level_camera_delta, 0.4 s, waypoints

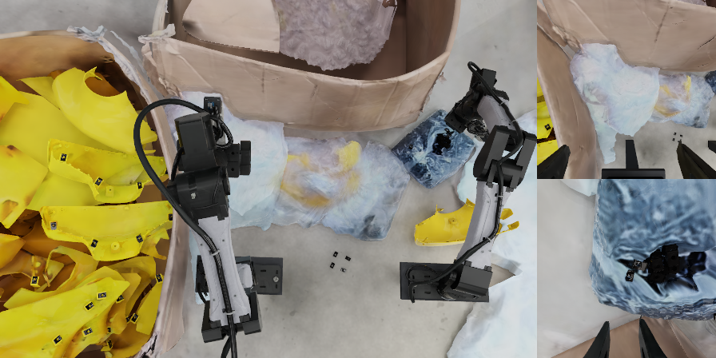R 582 1388 425, 0 100 6, -65 5 -76, 24. L -103 886 213, 3 88 48, 100 -1 -3, 92. Camera 1504, 0 99 17, 100 0 0

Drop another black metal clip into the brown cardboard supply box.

R507518494498505500499 L500500500500500500500
